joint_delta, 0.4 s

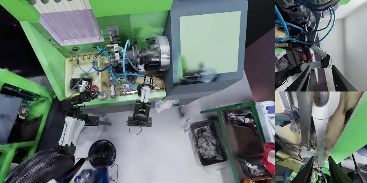R joints -10 89 47 -42 -21 67, 268 -220 37, 16 33 -93, -95 -20 -24, 38. L joints -6 32 28 23 64 -99, 170 61 353, 33 -93 14, -19 8 98, 53. Camera -57 -218 1265, 25 1 -97, 1 -100 0

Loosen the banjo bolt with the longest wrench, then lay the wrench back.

R508508492519504508499 L500500500500500500499
